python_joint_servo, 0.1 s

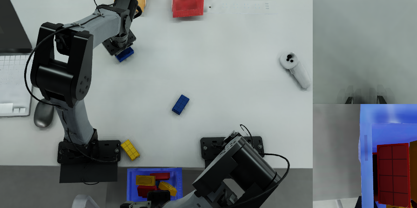R joints 129 111 53 -33 12 39, -161 21 260, 16 12 -98, 99 -1 16, 7. L joints -19 110 70 -40 -13 -54, 370 142 332, 24 16 -96, 59 -81 1, 28. Camera -82 17 1105, 29 -1 -96, -3 -100 0
right.servo_j([2.259, 1.939, 0.932, -0.569, 0.204, 0.685])
right.gripper.move(0.007)
left.servo_j([-0.331, 1.920, 1.228, -0.705, -0.231, -0.942])
left.gripper.move(0.028)

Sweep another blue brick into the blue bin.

right.servo_j([2.261, 1.974, 0.935, -0.554, 0.180, 0.686])
right.gripper.move(0.000)
left.servo_j([-0.465, 1.773, 1.049, -0.669, -0.218, -0.990])
left.gripper.move(0.029)
